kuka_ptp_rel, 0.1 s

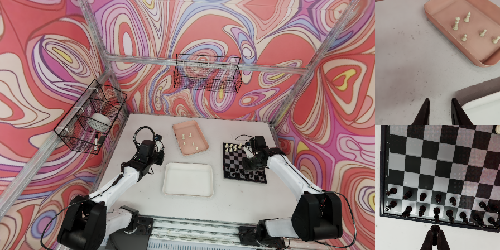R joints 9 84 61 -52 1 2, 297 -262 111, 24 3 -97, 10 -100 -1, 7. L joints -14 69 36 -8 0 1, 336 218 134, 73 -19 -66, -25 -97 0, 22. Camera -93 53 882, 65 3 -76, 7 -100 3

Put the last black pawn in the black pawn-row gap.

R: PTP_REL {A1 -1.08, A2 0.19, A3 -0.06, A4 0.36, A5 0.14, A6 -0.07}
R: GRIP(3.1)
L: GRIP(22.7)
